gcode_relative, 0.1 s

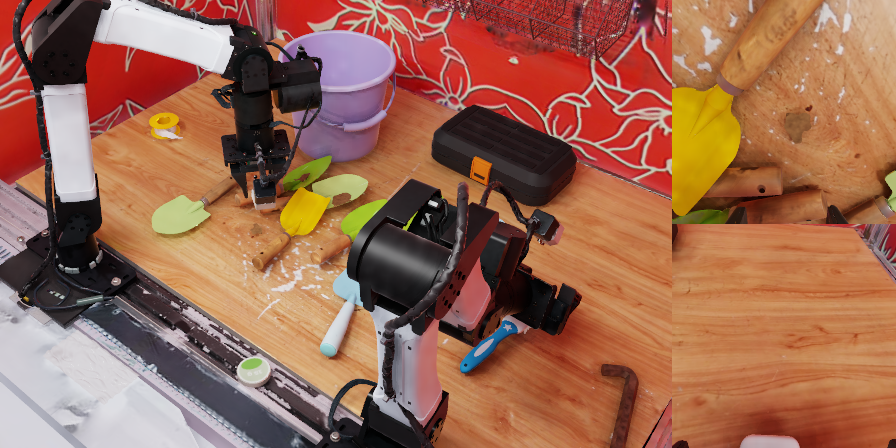R 351 -318 69, 88 -19 -44, -15 -98 13, 92. L 243 140 86, 2 3 -100, -77 64 0, 39. Camera -440 -563 856, 59 47 -66, 63 -78 1

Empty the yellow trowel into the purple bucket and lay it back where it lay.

T2 G91 G1 X0.0 Y0.0 Z0.0 A0.0 B0.2 C-0.1 S39.0
